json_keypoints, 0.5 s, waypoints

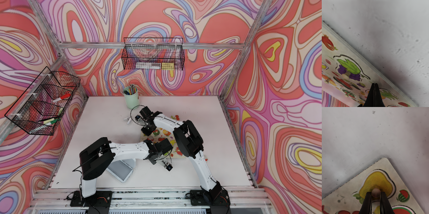R 391 43 23, 21 29 -94, 80 -60 -1, 14. L 233 -35 23, 38 -10 -92, -60 73 -32, 0. Camera -127 -48 895, 65 -1 -76, -1 -100 0
{"right": {"points": [366.8, 8.3, 135.8, 378.0, 52.8, 23.6, 404.7, 32.5, 23.3]}, "left": {"points": [187.5, -23.3, 133.7, 226.8, -27.7, 19.9, 238.8, -42.4, 26.4]}}

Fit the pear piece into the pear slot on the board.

{"right": {"points": [363.7, 3.3, 165.7, 372.4, 51.4, 54.1, 406.3, 25.5, 53.7]}, "left": {"points": [187.5, -22.9, 132.2, 225.7, -26.7, 18.1, 237.7, -41.5, 24.3]}}
